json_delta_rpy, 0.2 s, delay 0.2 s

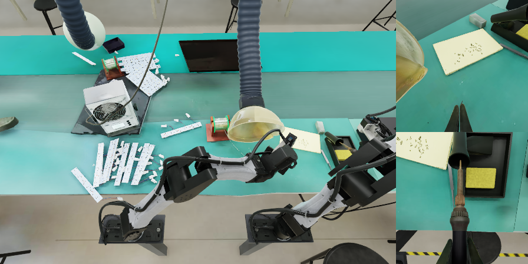R 211 -541 152, 25 1 -97, 2 -100 -1, 15. L 265 -299 82, 62 -58 -53, -68 -74 2, 0. Camera -146 25 842, 56 1 -83, 0 -100 -1

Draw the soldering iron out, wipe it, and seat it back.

{"right": {"position": {"x": 4.3, "y": 0.4, "z": -3.1}, "rotation": {"roll": -0.1, "pitch": -0.3, "yaw": 0.2}, "grip": 0.00}, "left": {"position": {"x": -6.8, "y": 19.9, "z": 5.7}, "rotation": {"roll": 1.8, "pitch": 1.6, "yaw": -0.6}}}
